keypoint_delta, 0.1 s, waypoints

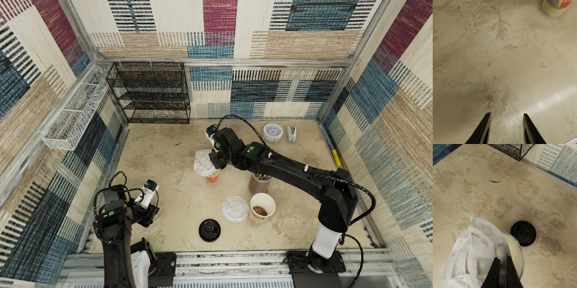R -6 661 476, -41 70 58, 81 -1 59, 9. L -245 762 293, 26 82 51, 90 -1 -44, 39. Camera 872, 0 78 62, 100 0 0

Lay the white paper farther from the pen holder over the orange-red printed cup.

R528498517497493504481493495 L499501500505498498496499501
